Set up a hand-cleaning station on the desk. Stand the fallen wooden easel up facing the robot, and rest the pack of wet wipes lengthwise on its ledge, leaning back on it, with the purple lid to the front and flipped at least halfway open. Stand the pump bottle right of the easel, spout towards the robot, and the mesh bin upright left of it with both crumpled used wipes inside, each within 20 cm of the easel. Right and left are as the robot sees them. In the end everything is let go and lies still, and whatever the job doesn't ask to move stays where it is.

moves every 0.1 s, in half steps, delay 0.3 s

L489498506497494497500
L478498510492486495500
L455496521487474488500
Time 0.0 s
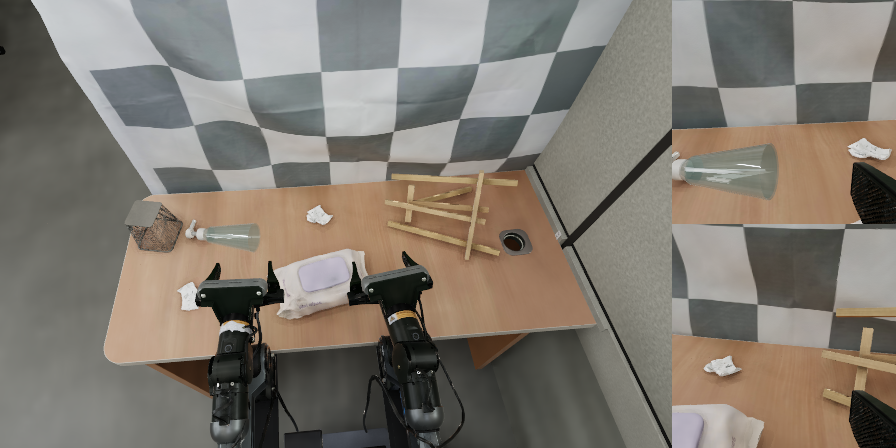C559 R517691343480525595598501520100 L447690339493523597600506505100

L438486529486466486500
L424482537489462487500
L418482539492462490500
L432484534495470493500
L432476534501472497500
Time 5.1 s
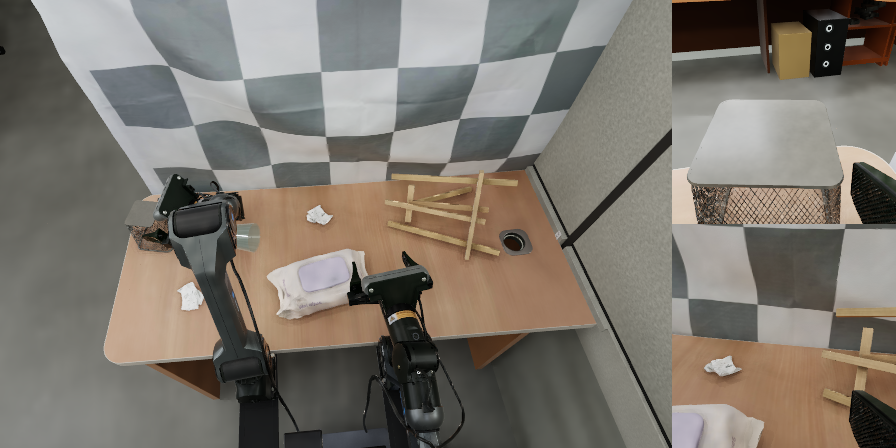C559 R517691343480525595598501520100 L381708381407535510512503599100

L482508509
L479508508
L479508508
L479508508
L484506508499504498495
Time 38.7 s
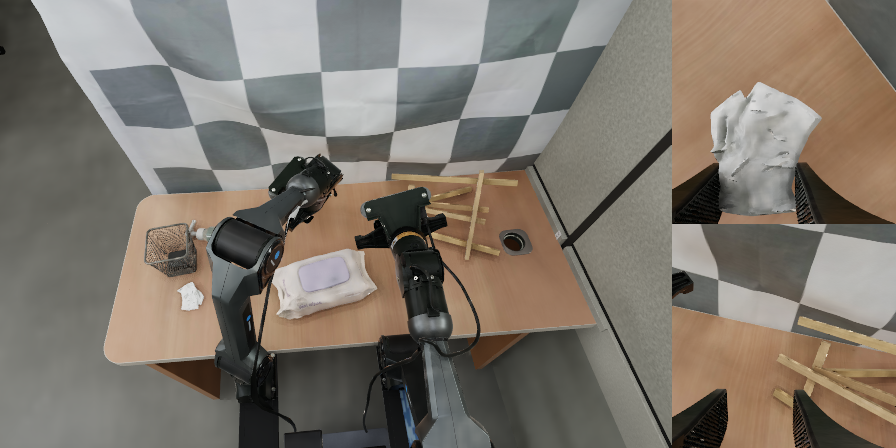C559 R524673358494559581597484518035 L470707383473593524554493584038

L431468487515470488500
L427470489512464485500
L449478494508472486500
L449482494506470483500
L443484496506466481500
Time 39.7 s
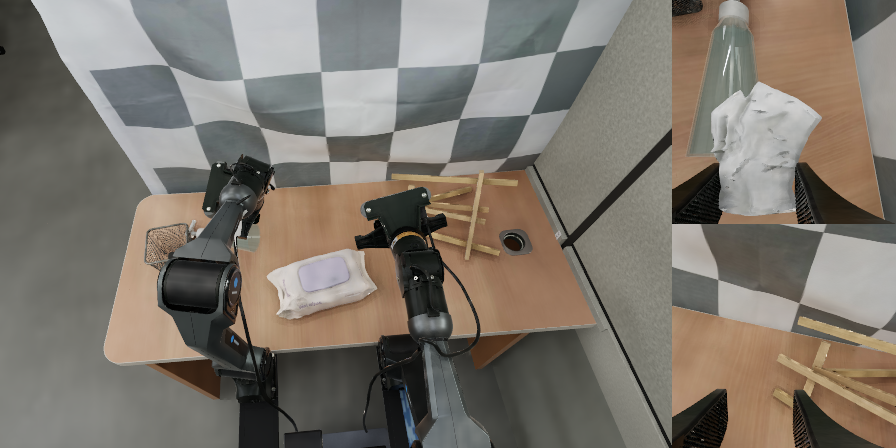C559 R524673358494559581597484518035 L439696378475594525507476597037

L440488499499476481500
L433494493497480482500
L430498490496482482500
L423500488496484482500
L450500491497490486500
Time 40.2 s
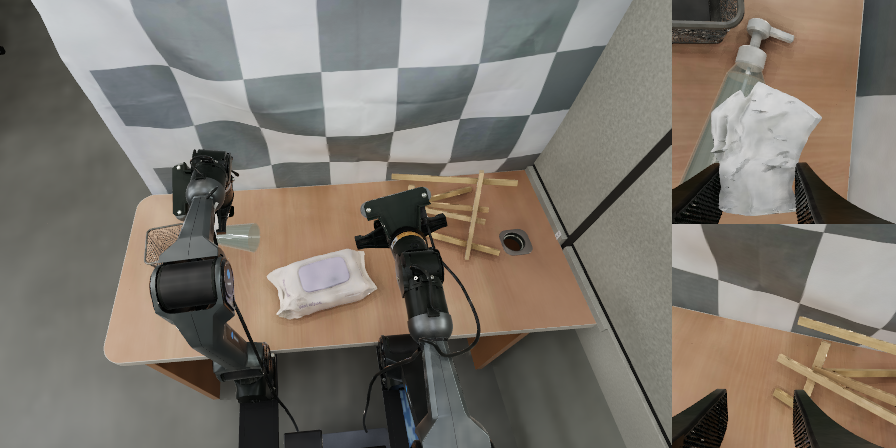C559 R524673358494559581597484518035 L426693378481595523487474596037

L452502486496494489500
L447504477494496489500
L439506474494496489500
L454504479495498491500
L464504479493502492500
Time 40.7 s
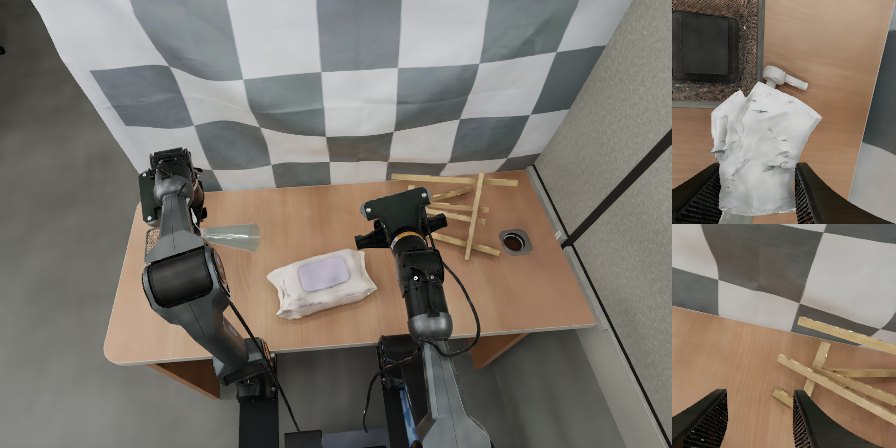C559 R524673358494559581597484518035 L411693375486597519477478595037

L473504478493504494500
L477506479493504494500
L480506480495504493500
L484504485495504493500
L490502489498504494500
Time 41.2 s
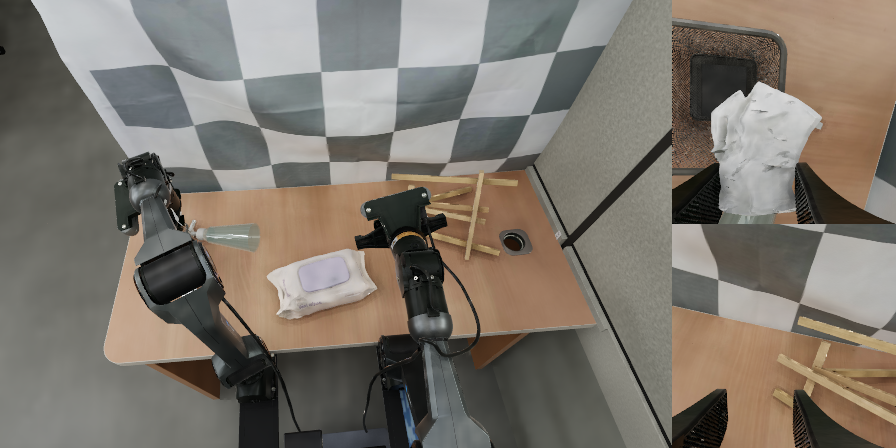C559 R524673358494559581597484518035 L401695369488598514476484596037

L491502493
L493502492499502496500
L493502492
L493504492496502495500
L496504495498502494500
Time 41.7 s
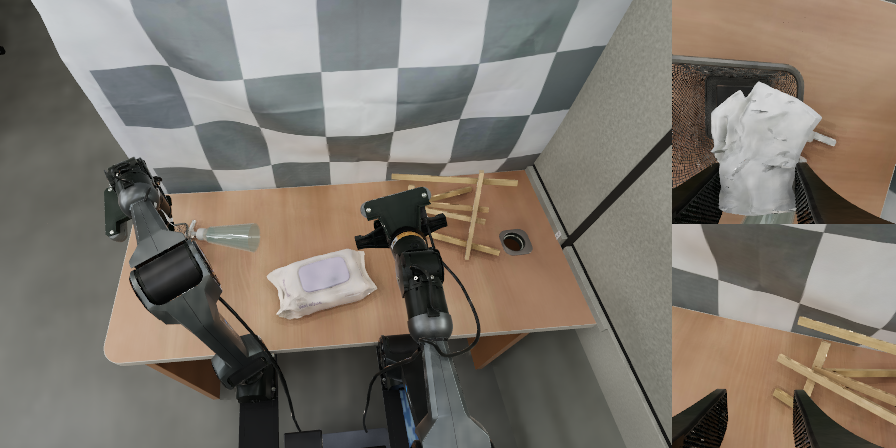C559 R524673358494559581597484518035 L398695366489599512477485596037

hold
L504498500
L506498504
L506498504
L503498503
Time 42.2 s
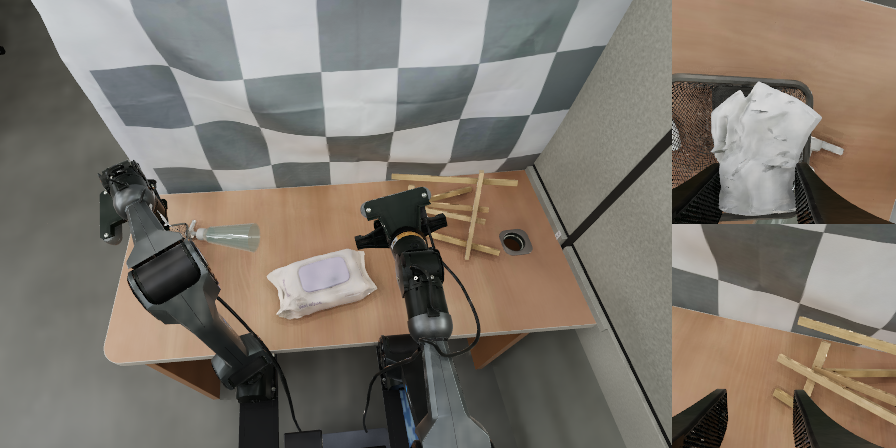C559 R524673358494559581597484518035 L396696365490599511478487597037

hold
hold
hold
hold
L508504488496506501500
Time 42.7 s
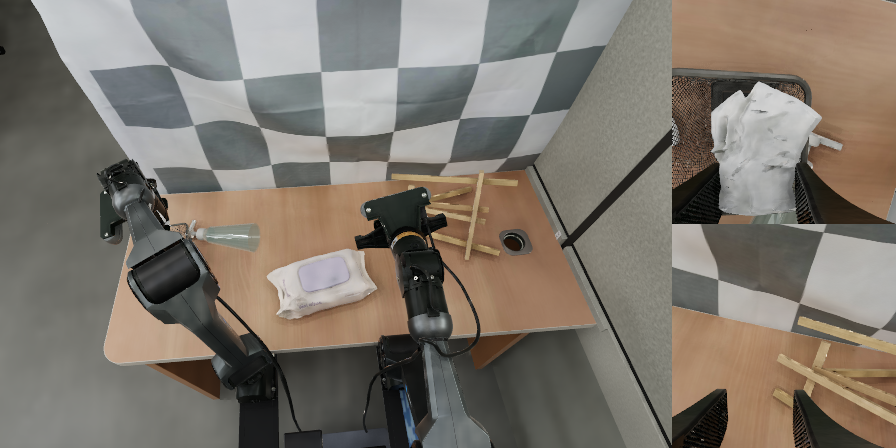C559 R524673358494559581597484518035 L397696365492599511478487597037

L515506477494514500500
L515528477488514496500
L512548481485510493500
L508560488483504489500
L505568490483502489500
L504552492486500492500
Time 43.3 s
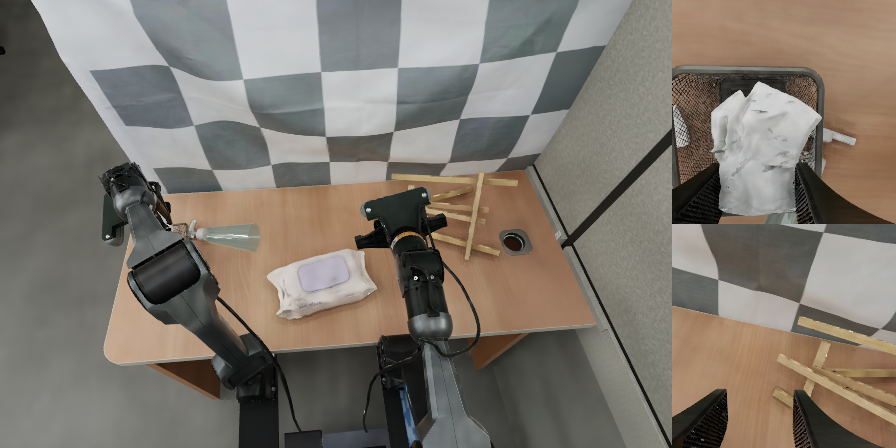C559 R524673358494559581597484518035 L398700363495600507483493598037

L502542495492500495500
L502536495495500498500
L500536496495500498500
L499530498
L497526499
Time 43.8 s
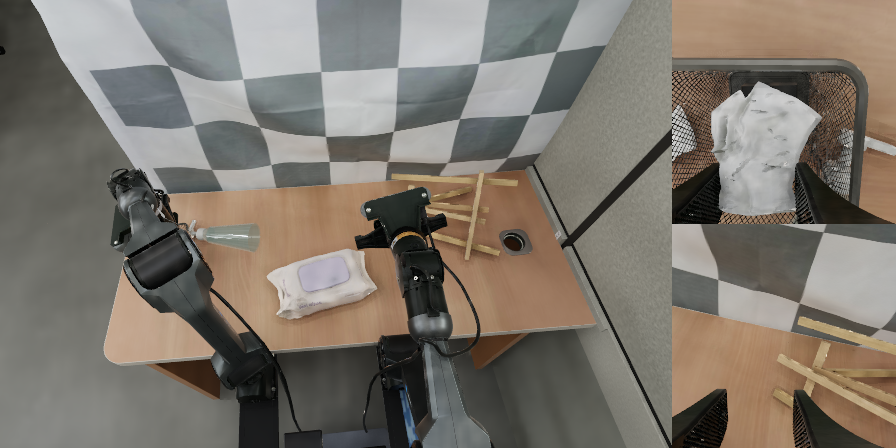C559 R524673358494559581597484518035 L399708362501600498484502599037

L499524498
L499524498
L499524498
L498524501
L498520501
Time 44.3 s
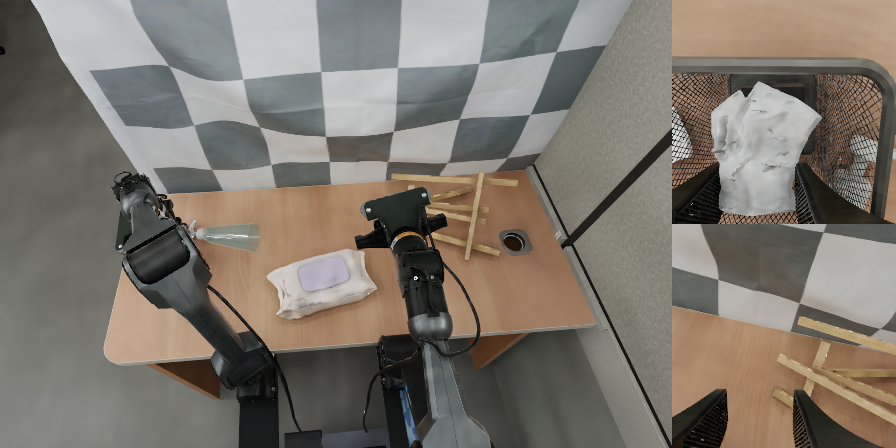C559 R524673358494559581597484518035 L400713361502600497484503599037

L497516499501500502514
L499510498501500502508
L499508498
L499508498
L499508498
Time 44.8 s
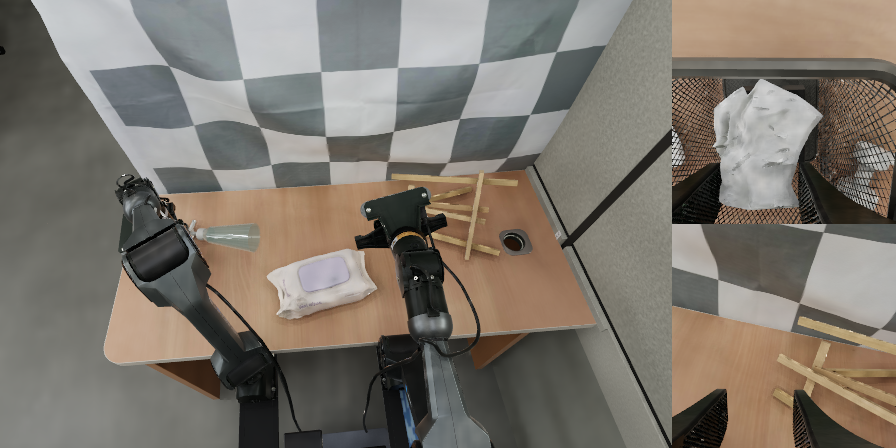C559 R524673358494559581597484518035 L399715362502600497484503599043

L501508497
L499508498
L499508498
L501508497
L501508497
L501508497
L499508498
L501508497
L501508497
L501488497
L501470497
L499436498507500506500
L498402501515500512500
L506384504525502514500
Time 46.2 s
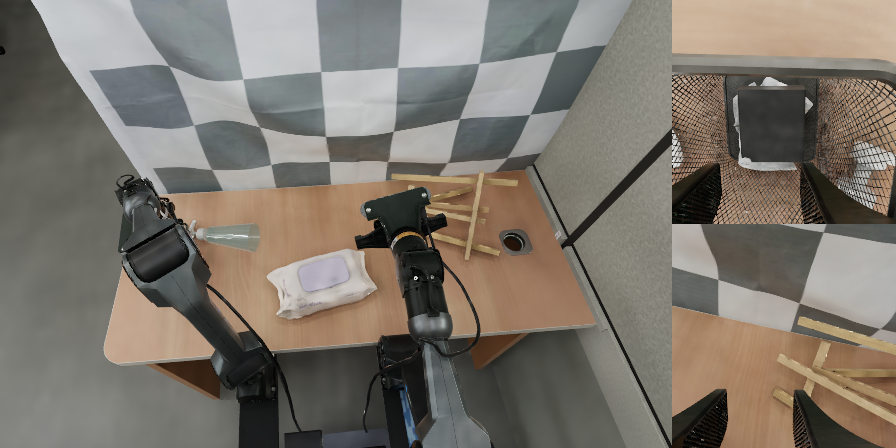C559 R524673358494559581597484518035 L399715362502600498484503599044

L513382506530502517500
L540418517524506508518
L566452529518512502518
L581480534513514495509
L579502541499518503514
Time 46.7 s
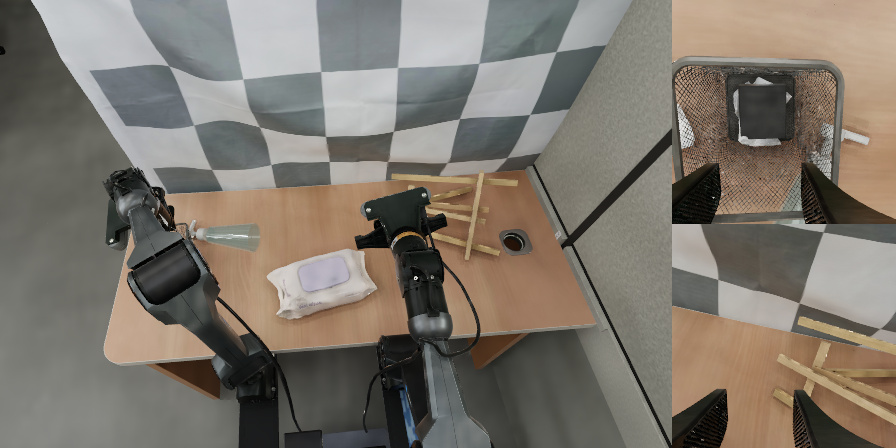C559 R524673358494559581597484518035 L400697363493599512484487598052

L569514549492522512513
L547512540492518514507
L537526535488518515509
L533534532488518513509
L537540531486520514505
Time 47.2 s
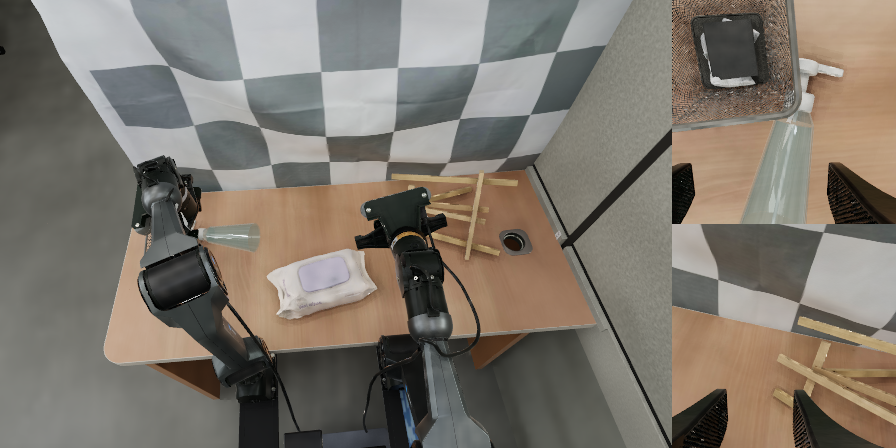C559 R524673358494559581597484518035 L416698370494599511499489599074

L535538525489518510507
L528530517492514507507
L522524513493510505500
L518522508495508504500
L515518505495506504500
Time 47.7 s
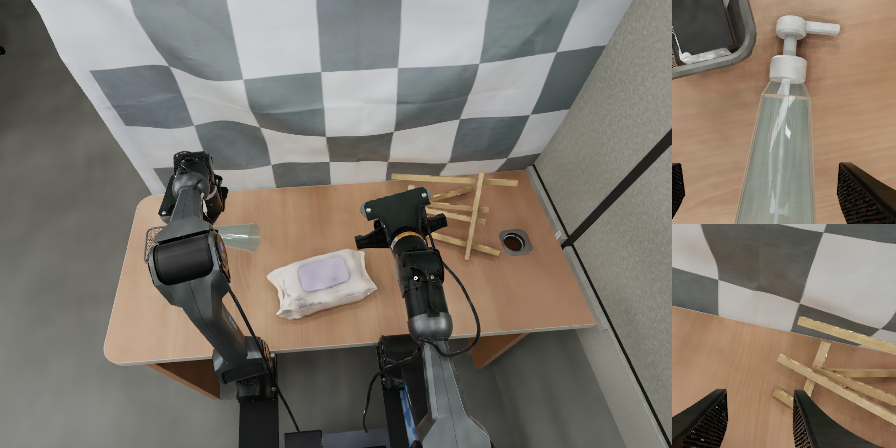C559 R524673358494559581597484518035 L423707374489599501511500599088

L512514504497506503500
L512514504497506503500
L511514502497506503500
L511514502497506503500
L510510503497504503500
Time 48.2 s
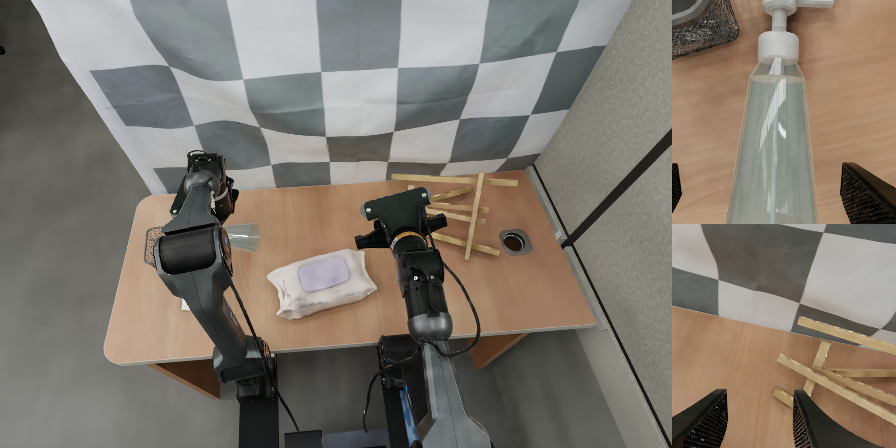C559 R524673358494559581597484518035 L426710375489599499515503599088

L506506504
L503502503
hold
hold
L499496503
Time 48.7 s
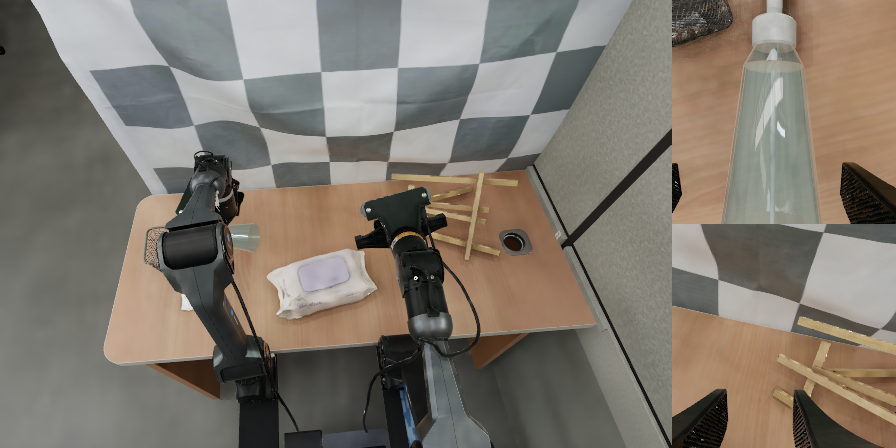C559 R524673358494559581597484518035 L428713375489599497517505598088

hold
hold
hold
hold
hold
hold
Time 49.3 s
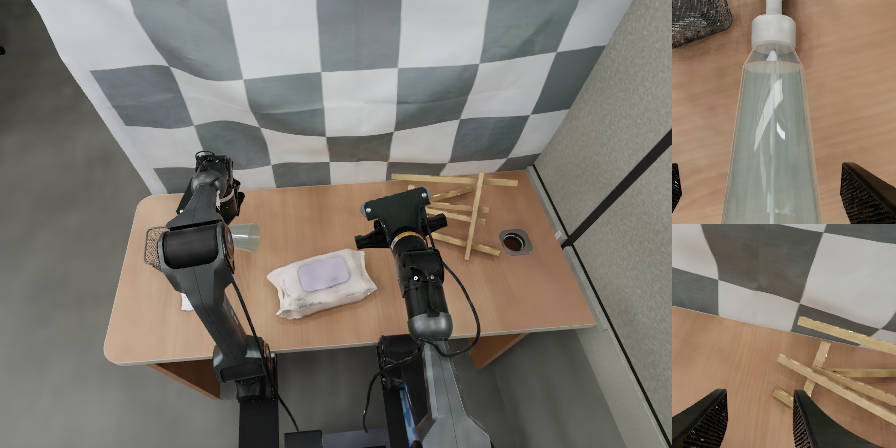C559 R524673358494559581597484518035 L428713375488599497517506598088

L499510503
L496522506504500500500
L493540505
L492550501504500499500
L491542499
L491536499
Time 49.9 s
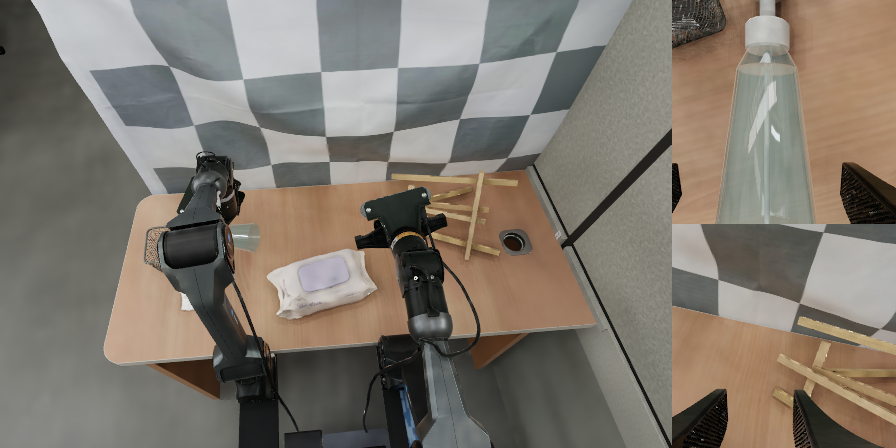C559 R524673358494559581597484518035 L427715376487599499518503598088

L491532499
L492530496
L492524495
L492520495
L492520495
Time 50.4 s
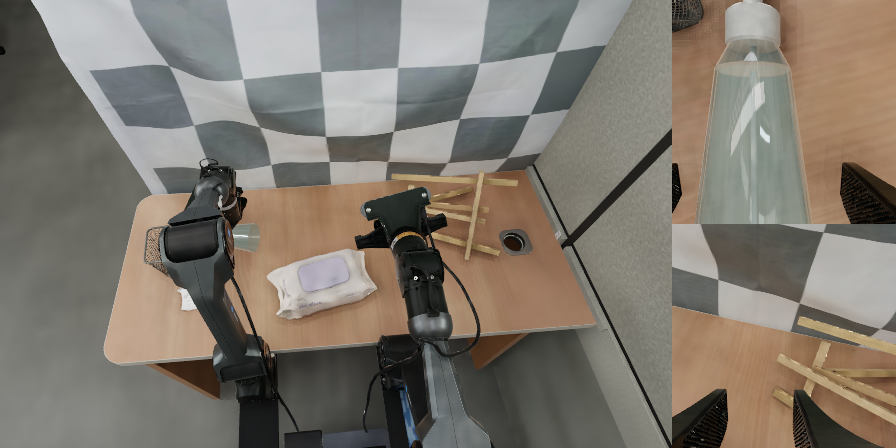C559 R524673358494559581597484518035 L427721377488599501519501598088

L492524495
L493526494
L493522494
L493514494498498501460
L493510494498498501460
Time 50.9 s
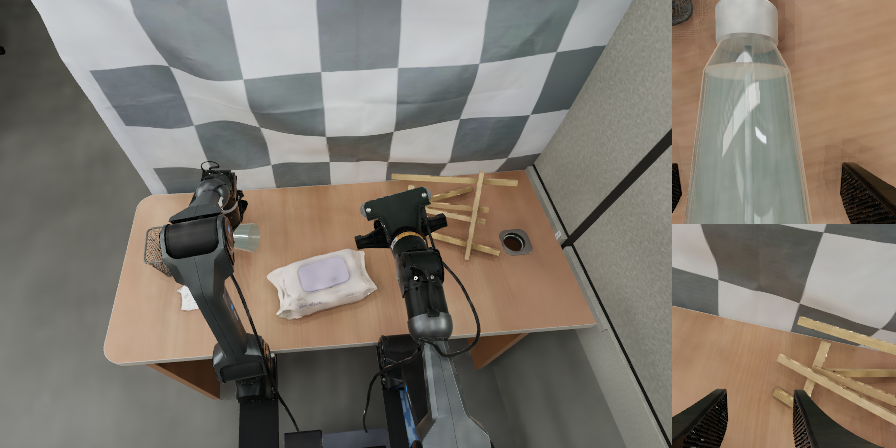C559 R524673358494559581597484518035 L427725377488599501519501598088

L493506494498498501460
L495506493499498498460
L495506493499498498460
L495506493498498501460
L495506493
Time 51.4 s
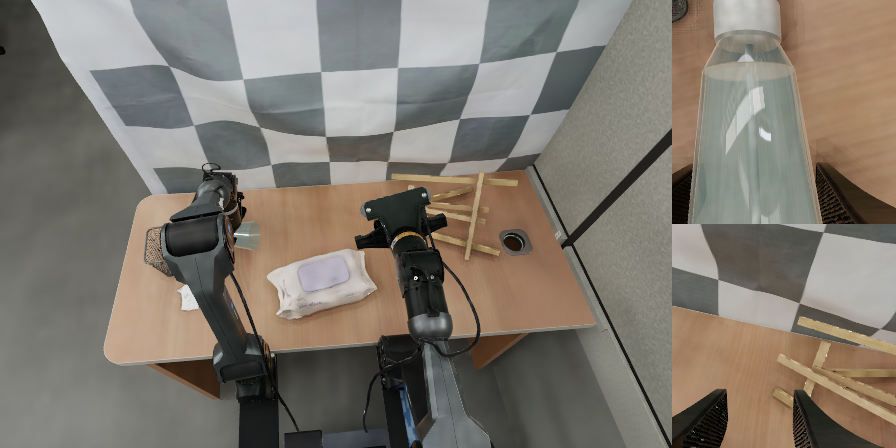C559 R524673358494559581597484518035 L426726377487599501519502598060

L496506495
L496506495
L496506495
L496506495
L496506495
L496506495
L496506495
L496490495
L496474495
L502448495509508501490
L510420498520516503490
L518410504533526507490
L524416508537528508490
L527428509540532511490
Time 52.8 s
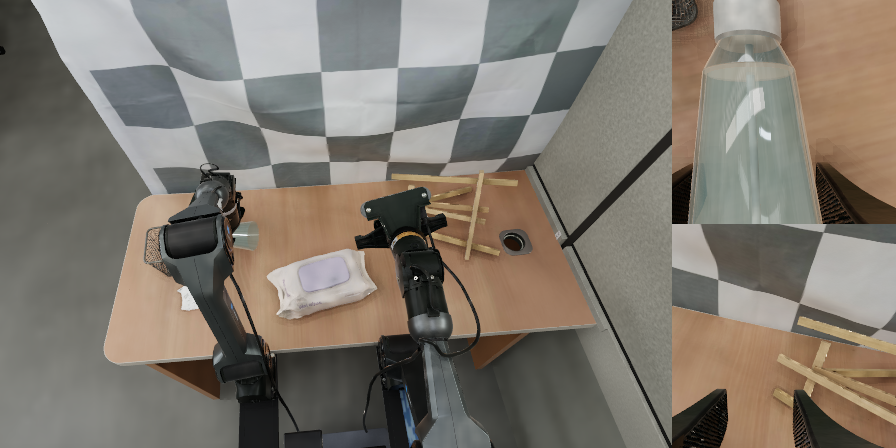C559 R524673358494559581597484518035 L426722376487599504520499598060

L528434511543534512490
L523436511543534514490
L521438511544534516490
L519440512543536518490
L519442512544536520490
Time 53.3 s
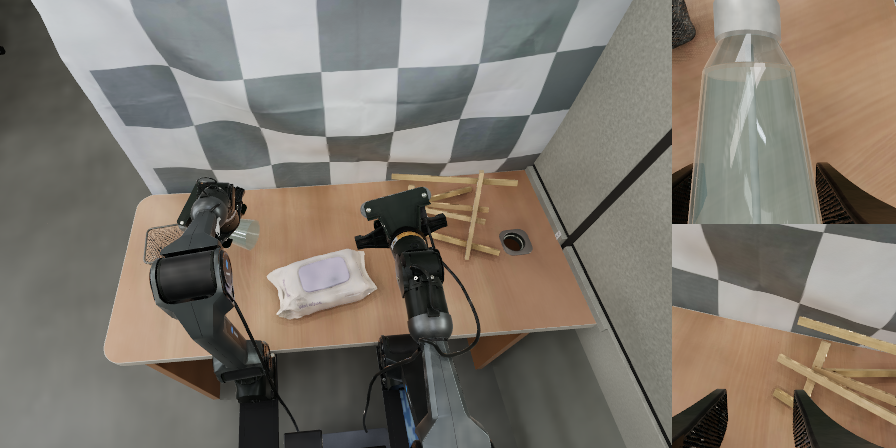C559 R524673358494559581597484518035 L429711374484595528537479590060

L519444510544536522490
L519446510545534524490
L519450510545534524490
L519452512545536524490
L524456512544536522490
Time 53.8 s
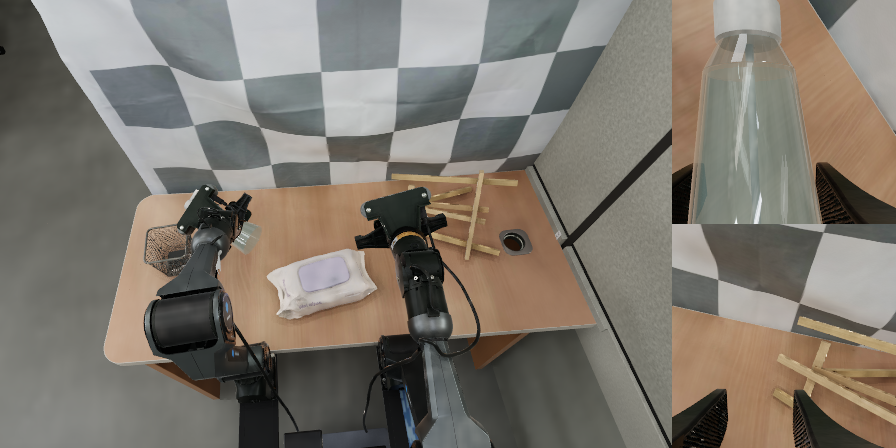C559 R524673358494559581597484518035 L432705372483583553558465574060

L523456511543536523490
R486494509496496506500 L527462509543536523490
R473488519489492510500 L533466509543538523490
R449478530483486517506 L540470509539538520490
R431482538473482521506 L544470509537538514490
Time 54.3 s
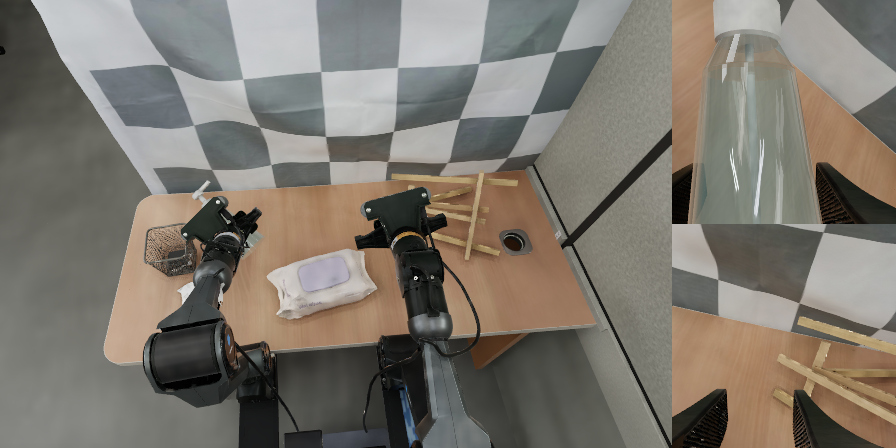C559 R524672358494559581597484518035 L436704370488567573578461549060

R439492531477484517500 L536468512531530508490
R436494530477482517505 L545472511529532502490
R431494532475480520505 L551478511526534495490
R436494528478480517500 L548482510521530494490
R429492528479478518500 L555478510520532490490
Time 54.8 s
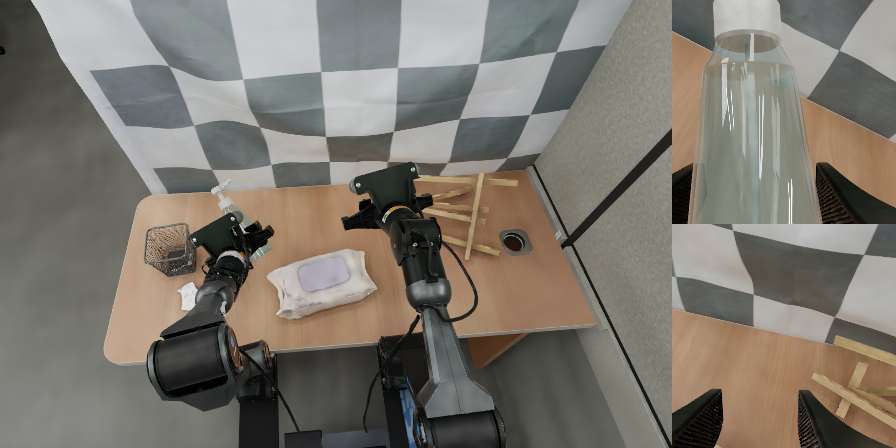C559 R513667365480566573596497528043 L443704369501553585589461523060

R423494529477476519500 L555476510519532487490
R431492526479478518500 L548474510516528486490
R426492525479476518507 L551468511517530483490
R420494526480474520507 L554462512516532481490
R429496522481476518500 L547460512515528484490
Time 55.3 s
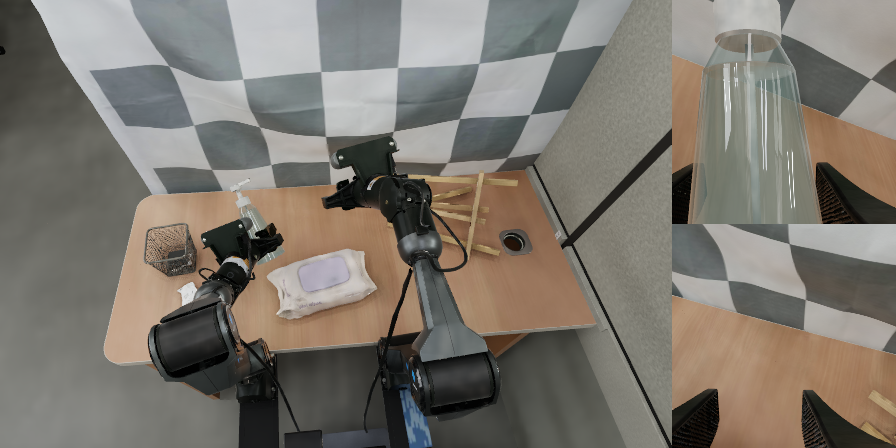C559 R500665372462572559590514541045 L452704369523546586588453502060

R425494522482476520500 L547440517518530485490
R422492520482474520500 L546426521520532486490
R427492516485476518500 L543426523519530489490
R440496512487478516507 L537426518521524492490
R452498507490482512507 L529432515518518497490
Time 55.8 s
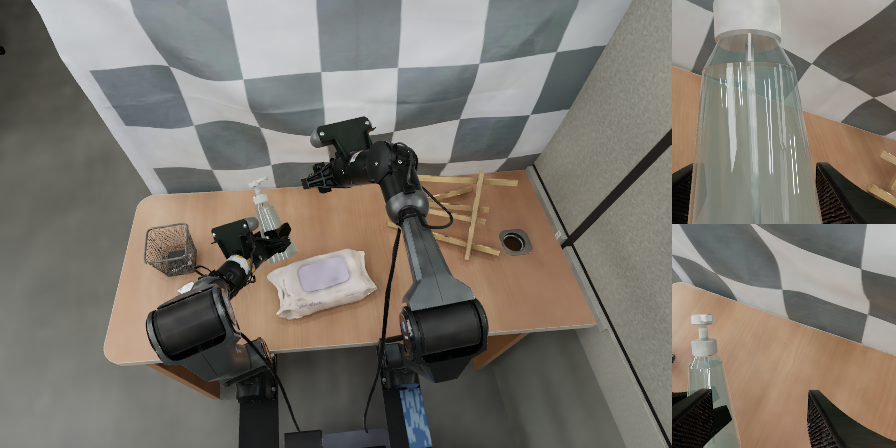C559 R486662377446572544581529552052 L461700369543538582581444483060

R460498506491486510500 L522434513519514499490
R465500504491488510500 L522434513519512499490
R471500502493490509500 L521440511519512499490
R477502502494490507500 L519444510517510500490
R479502501494490507500 L516446509517510500490
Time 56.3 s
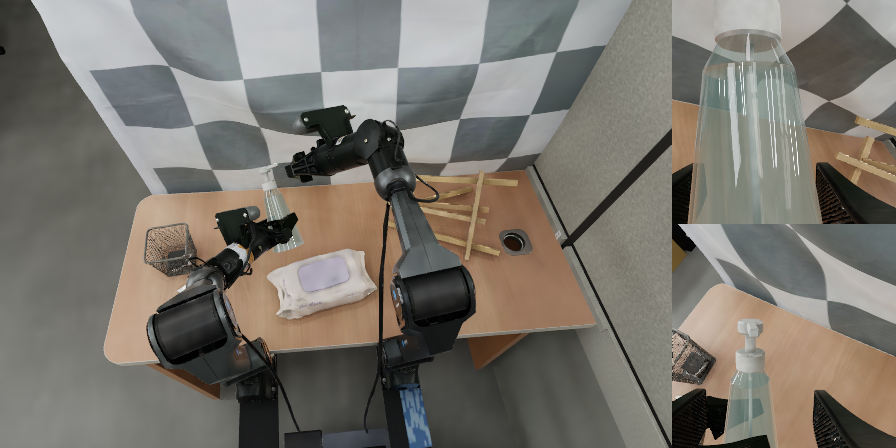C559 R477660380436569534572538558058 L466692371553533578577442472060

R479502501494492507500 L516446509517508500490
R479504501494492507500 L516448509517508500490
R479502501493492505500 L516448509515508501490
R485504499495494504500 L512454510515506501490
R489504498497494503500 L510458509513506501490
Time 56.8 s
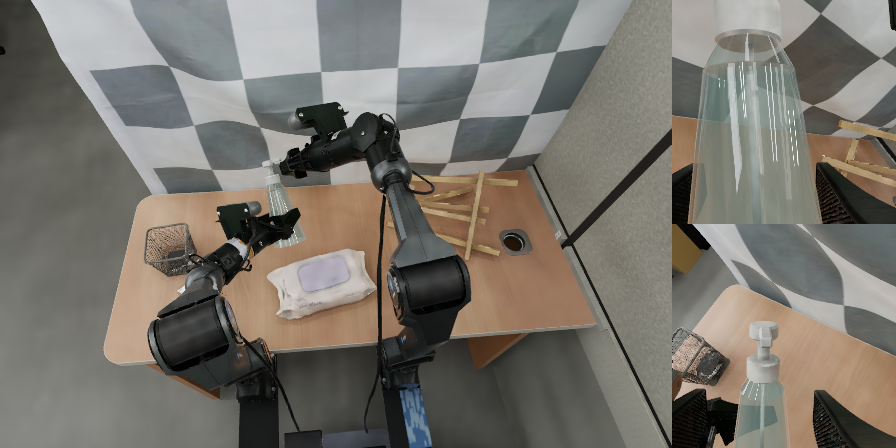C559 R474660381433568530569542559058 L467688371556530577575443467060

R492506496 L509464507513504501490
R492506496 L507464508513504500490
R493506498 L507464508513504500490
R495506498 L507466508513502500490
R495506498 L507470506511502500490
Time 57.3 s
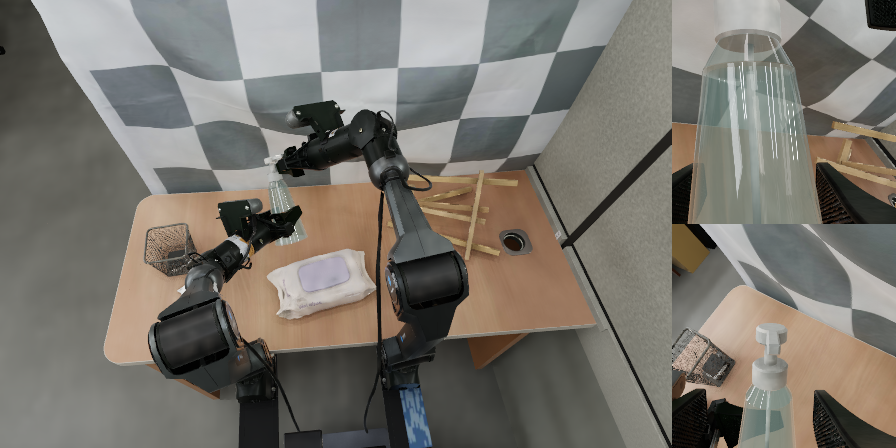C559 R473659381432567529567542561058 L468687371557530576575444465060

R497504497 L503480503508502499490
L500488504
L497494503
L495498504
L496502501
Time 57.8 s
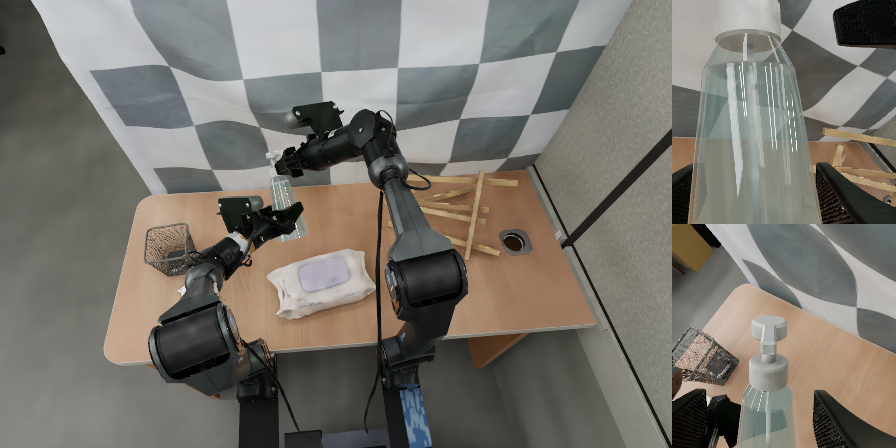C559 R472660381431567527566544561058 L470683372559525576574446460060

hold
hold
hold
hold
hold
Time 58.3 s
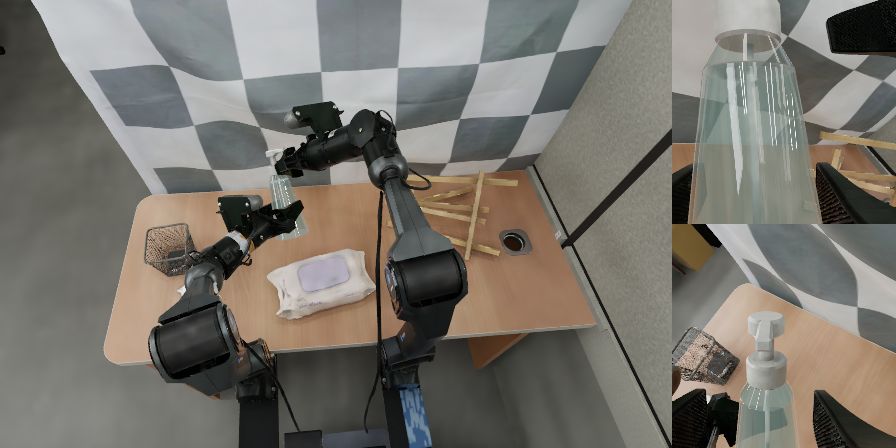C559 R472660381431567527566544561058 L469682372559525577574446460060

R488510507497500499500
R477520513496498500500
R468526516
R470522522497500499500
R472512523
R480506520
R484502519504504500500
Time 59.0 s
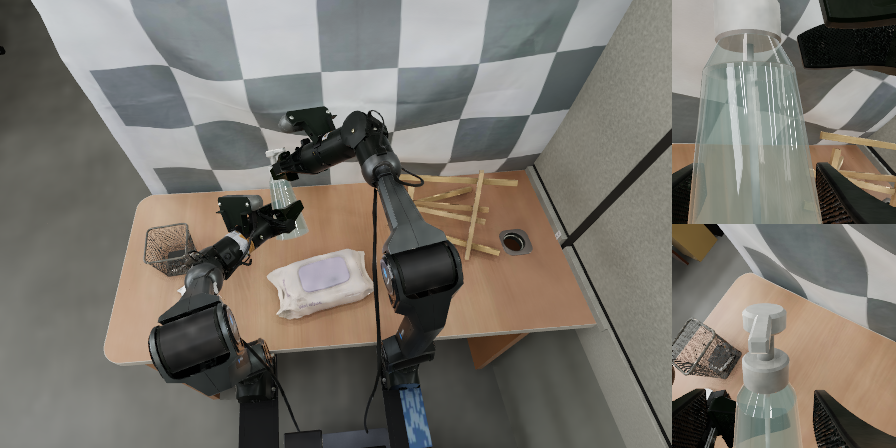C559 R468665381431569522565546561058 L469682372559525577574446460060

R487500518504504500500
R487502518504504500500
R487502518505504502500
R487502518505504502500
R489500517504504500500
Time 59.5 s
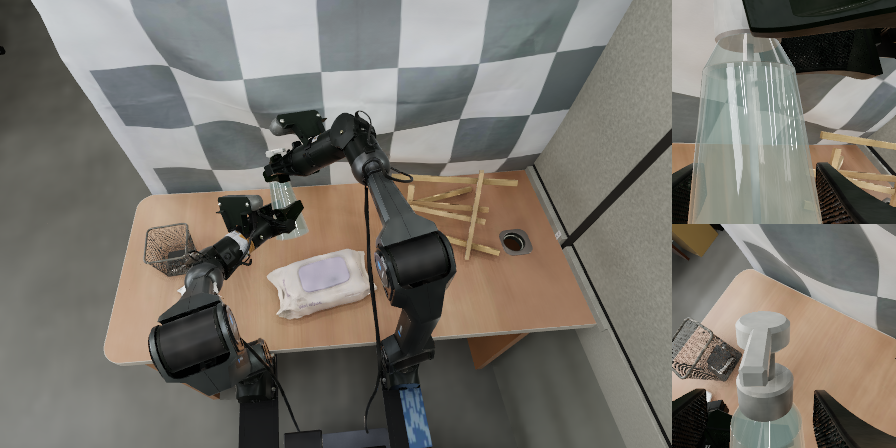C559 R464669383431569520564546561058 L469682372559525577574446460060

R492498514504504500460
R495496510504504500460
R500492511505504502460
R499492509504504500468
R499492509504504500468
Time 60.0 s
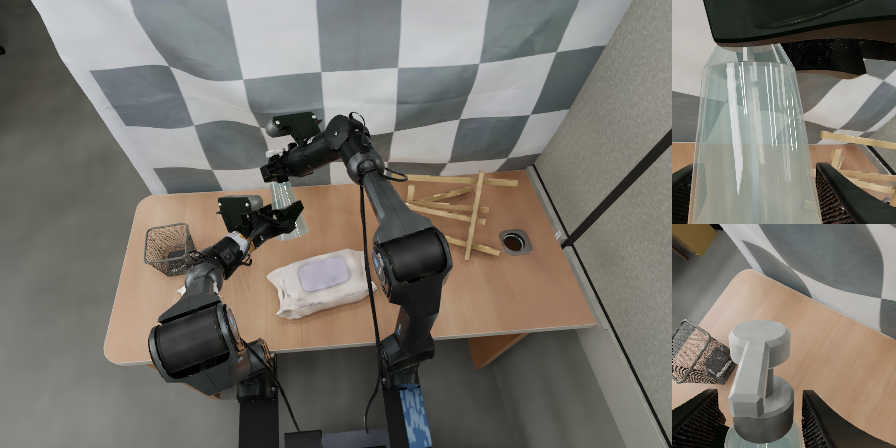C559 R462670384431569521565546561033 L469682372559525577574446460060

R499490509504504500468
R501492508
R501492508
R501492508
R500494506
R502494506
R502494506
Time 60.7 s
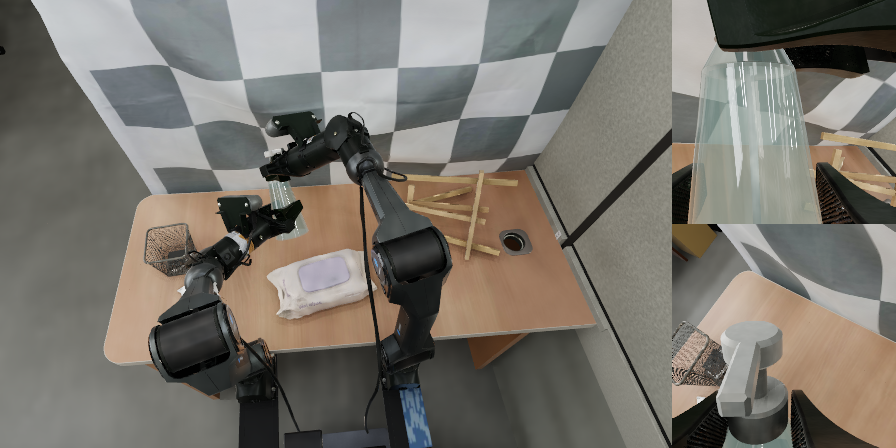C559 R462670384431569521565546561033 L469682372559525577574446461060

R502494506
R502494506
R501496504
R501496504
R501496504
R501496502
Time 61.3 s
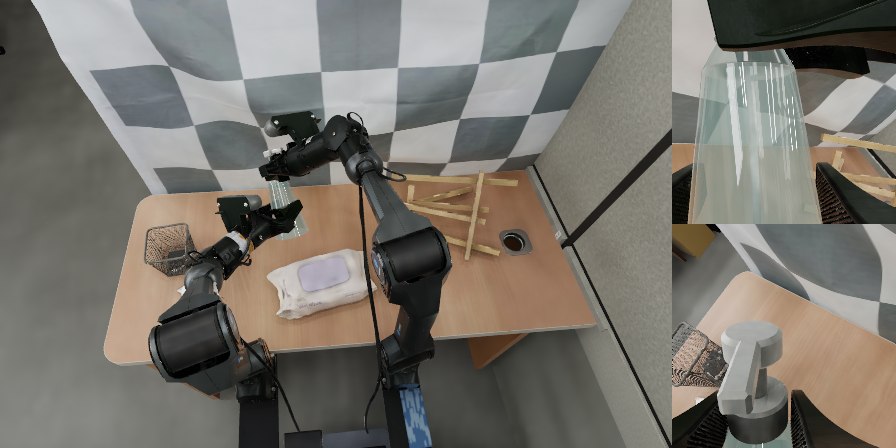C559 R461670384431569521565546561033 L469682372559524577574445461060

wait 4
L500500500499500503529
L500500500499500503529
L500500500498500501525
R498502490 L499500503500498500506
R499506485496494500490 L497498503
R499506485496494500490 L497498503
R500506487496494500490 L495498504
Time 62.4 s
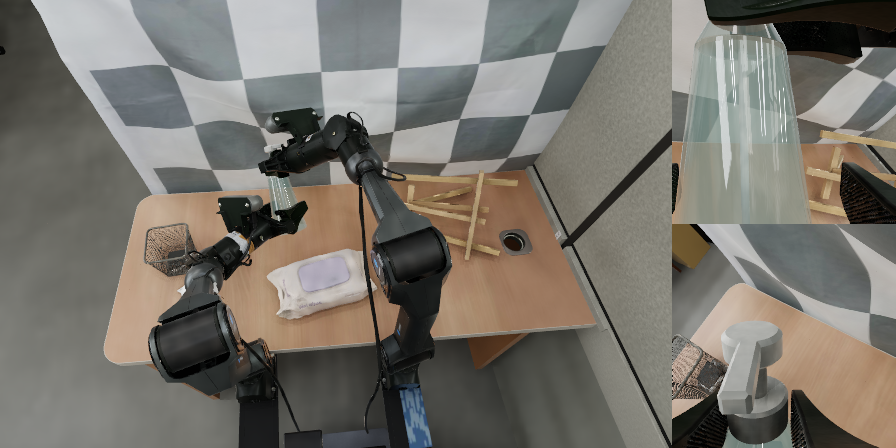C559 R461669386431568526567544560033 L470683372559525577574446460088

R500504489 L497498503
R500502494 L497498503
hold
hold
hold
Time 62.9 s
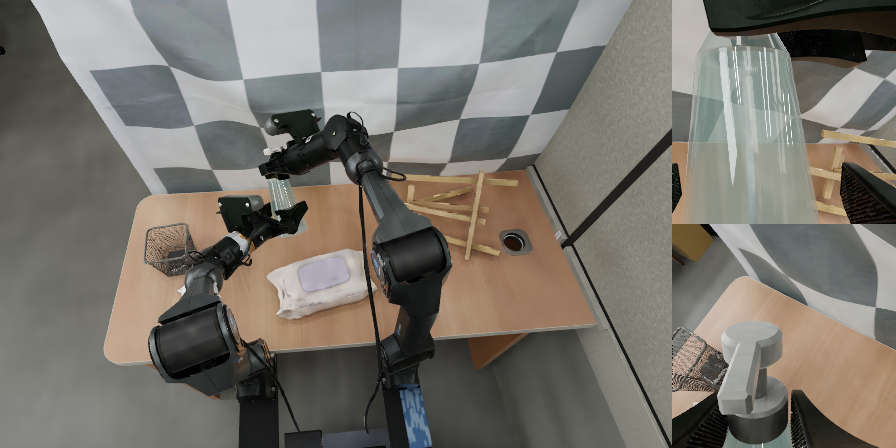C559 R461670385431569523565545561033 L469683372559525577575447460088

hold
hold
L488496485498498501500
L478492470496496501500
L464488449498492505500
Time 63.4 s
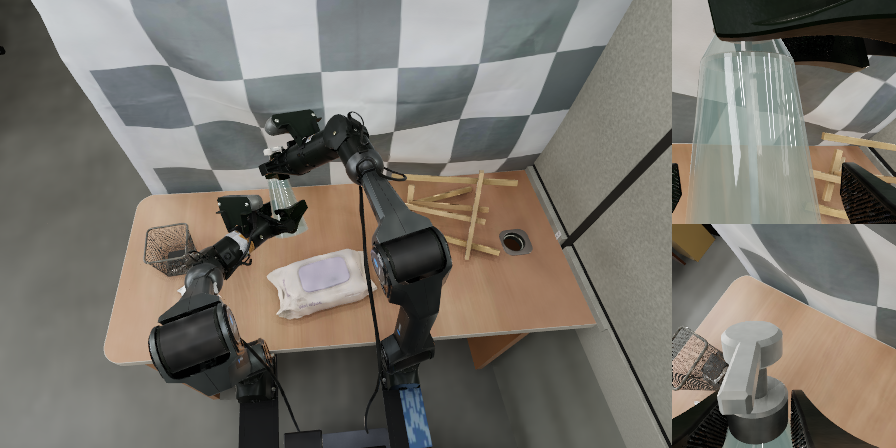C559 R461669385431569523565545561033 L469682372558525577575446461088

L459488434498490507500
L471494438498494507500
R490510512505506502490 L479494448502486512500
R477516525510512505490 L479494455508478516500
R465528545518524508490 L473496463514470520500
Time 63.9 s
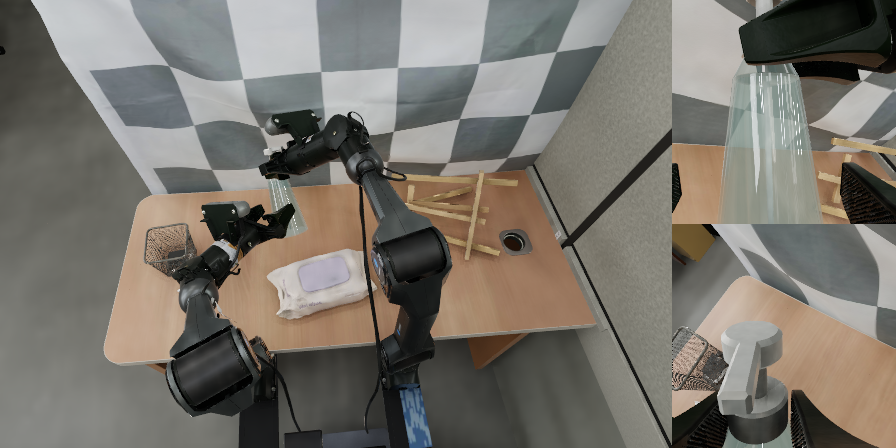C559 R461670385431569523565545561033 L460678364549526583581450467088

R458534558525532510490 L466502472517464522500
R462540563529538509490 L454508485517460522500
R471542564528542507490 L445508495517458523500
R487542556529542502490 L430518511510458526500
R497540550528542500490 L420528521504460528500
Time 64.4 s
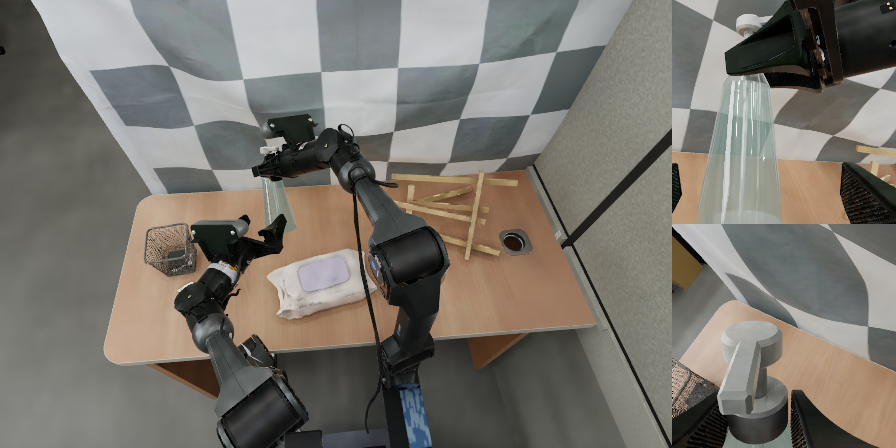C559 R456675391432562540571542556033 L456675358531521593591464478088

R502526535521530499490 L439528519499472522500
R509522531522528496490 L437538521489476521500
R514522527524530495490 L435544526482476521500
R515518522520526497490 L445540525482480520500
R521522518521530494490 L441536524479480523500
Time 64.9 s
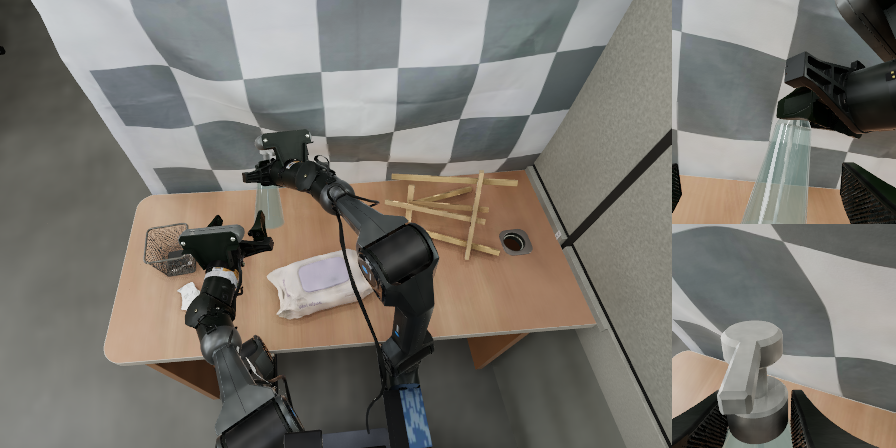C559 R454682399444554563583535544033 L443677361504518598598482499088

R529522515524532491490 L436538524473478525500
R541520513531536486490 L431538521467476527500
R550518507534538483490 L431538515464476528500
R554508501535536480490 L438526500460478525500
R556500496535536480490 L444516487457478522500
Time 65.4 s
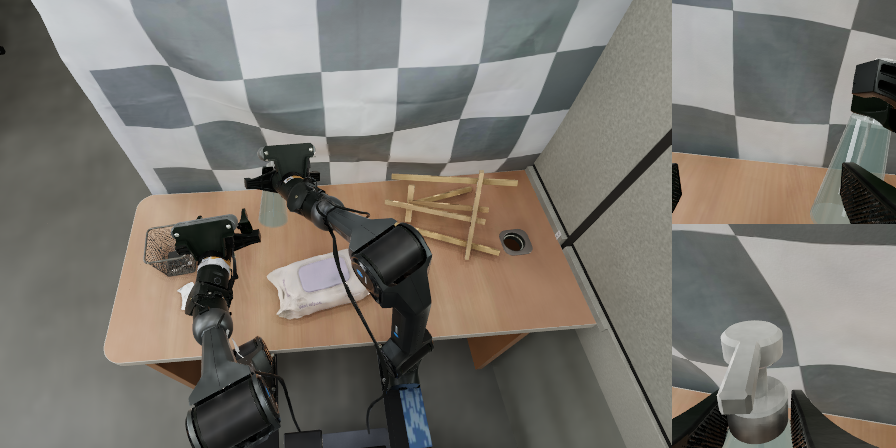C559 R459688401461547579592527529033 L431683366485532594599499516088

R556492490535532479490 L469494462459484511500
R553488487533528479490 L492474445463488503500
R542486487529522481490 L509466443471494498500
R531490491524514485490 L522470451480502492500
R519496493519510489490 L526476461489504493500
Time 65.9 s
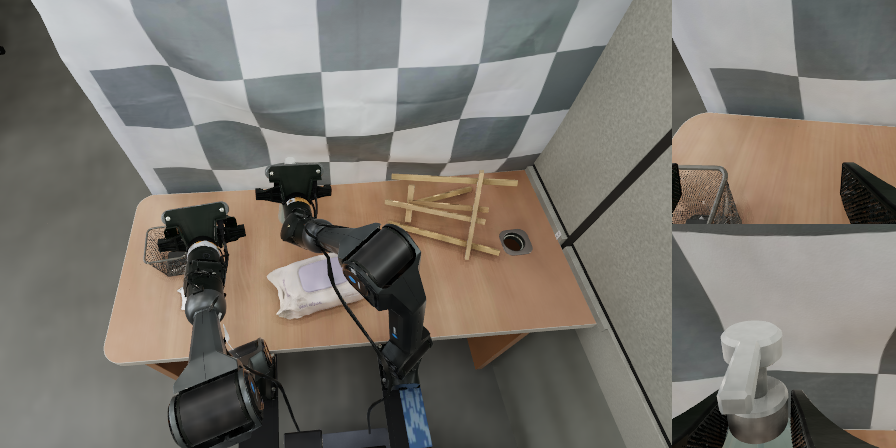C559 R471690399488532594599510510033 L421683362467554577594517529088

R513500495515506490490 L524480468493506494500
R507498495514504493490 L521482475496506495500
R505496496512502493490 L516484479497504497500
R501494497512500493490 L511486483
R499494498512500493490 L507488485498502501500
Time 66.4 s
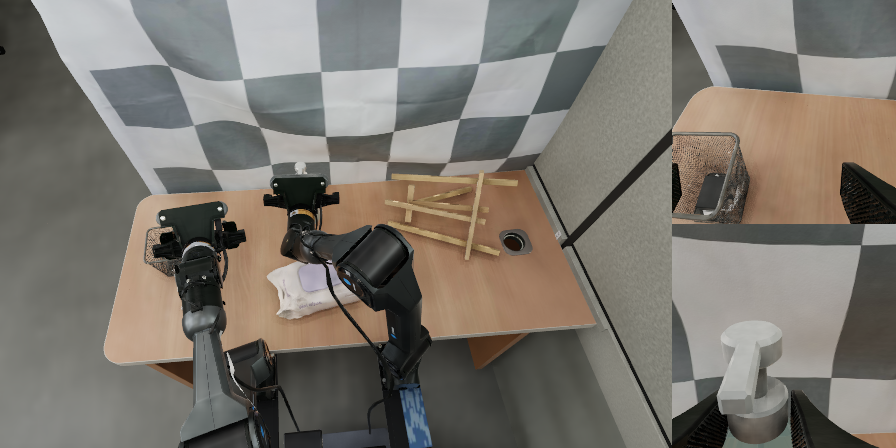C559 R475691397496526596600504503033 L426678355471561574596514526088

R497494499512500493490 L508488486500502500500
R497492499512500493490 L506488487
R497492499512498493490 L506488487500502500500
R497492499511498494490 L505490492
R496490500509498495490 L502494495
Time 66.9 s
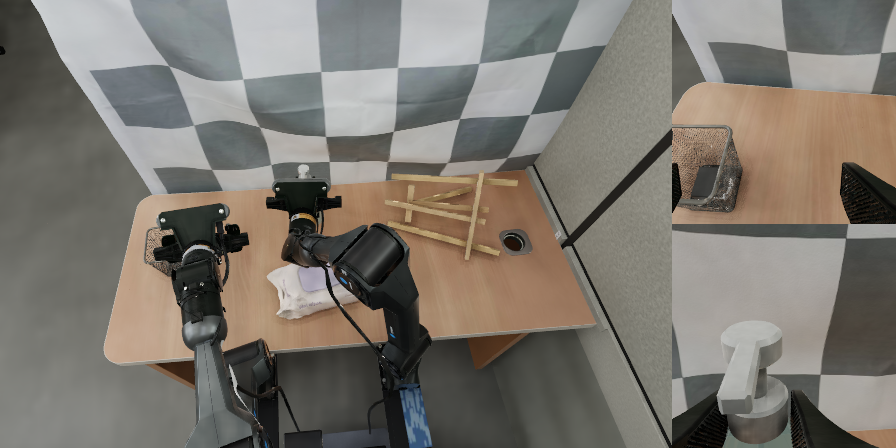C559 R477692397499524597600503501033 L428676352473562574596513524088

R494488500509496495490
R492488501509496495490
R492488501509498495490
R494490500509498495490
R496494500506498498490
